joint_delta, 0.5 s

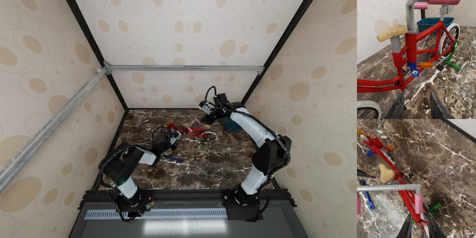R joints 17 105 99 -55 -22 -23, 415 -111 222, 32 50 -80, 74 -66 -12, 23. L joints -30 100 28 57 18 15, 342 47 119, 64 -73 -25, -77 -62 -17, 34. Camera -55 63 793, 65 -1 -76, -1 -100 1

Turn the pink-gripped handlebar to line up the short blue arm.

R510512483535506511501 L500500500500500500501
